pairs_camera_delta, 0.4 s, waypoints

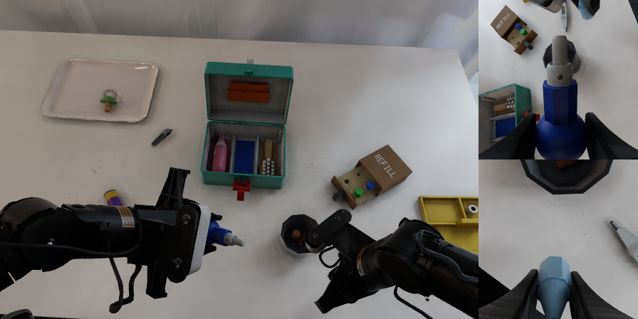R 179 204 593, -6 45 89, 81 -50 30, 25. L -44 104 498, 66 16 74, -18 98 -4, 37. Camera 693, 1 -50 -87

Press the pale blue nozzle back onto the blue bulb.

R: position x=-65 y=-45 z=-95 rotation rx=+18.3 ry=-24.5 rz=-0.8 grip=-25 | L: position x=+0 y=+0 z=+0 rotation rx=-0.1 ry=+0.0 rz=-0.1 grip=-37
